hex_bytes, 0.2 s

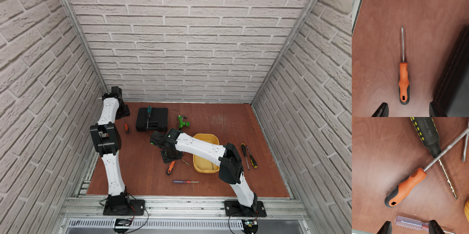R -13 779 340, 1 100 9, 94 -4 34, 41. L -337 770 630, -9 96 27, 93 -2 37, 41. Camera 891, 1 77 63, 100 -1 0

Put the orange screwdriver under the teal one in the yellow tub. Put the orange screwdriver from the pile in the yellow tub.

8078027FF7FE80C80A8EF7F28048107F98017F9918
